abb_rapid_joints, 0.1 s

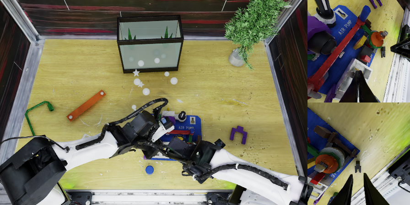R joints 57 77 43 -59 8 107, 119 -162 59, 9 -12 -99, -77 -63 1, 24. L joints -52 99 49 -6 23 -4, 193 -44 48, 1 -64 -77, -82 -45 36, 0. Camera 4 -5 857, 42 -1 -91, 0 -100 1
T_ROB_R: MoveAbsJ [56.6,76.6,43.4,-59.1,7.6,107.3], vmax, fine, tool0;
T_ROB_R: g_MoveTo 24.3;
T_ROB_L: MoveAbsJ [-52.2,98.9,49.2,-6.2,22.7,-4.0], vmax, fine, tool0;
T_ROB_L: g_MoveTo 0.0;

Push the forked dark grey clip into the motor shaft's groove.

T_ROB_R: MoveAbsJ [57.2,76.5,43.7,-59.7,8.6,108.8], vmax, fine, tool0;
T_ROB_R: g_MoveTo 23.8;
T_ROB_L: MoveAbsJ [-52.1,99.7,47.5,-9.2,22.2,-4.2], vmax, fine, tool0;
